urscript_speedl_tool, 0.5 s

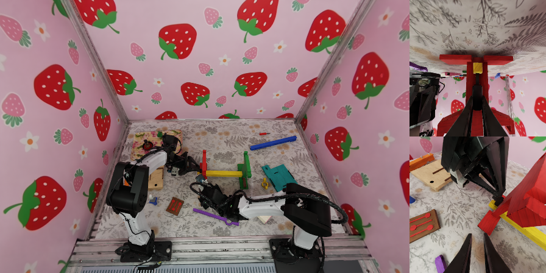R -11 814 344, -45 58 68, 78 -10 61, 22. L -39 796 445, 78 63 6, -6 -2 100, 15. Camera 893, 0 78 63, 100 0 0

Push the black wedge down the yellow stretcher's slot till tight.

speedl(in_tool([0.000, 0.000, 0.000, 0.00, 0.00, 0.00]), a=5) # right
rq_move(198) # right
speedl(in_tool([0.007, -0.002, 0.002, 0.01, 0.02, -0.01]), a=5) # left
rq_move(255) # left
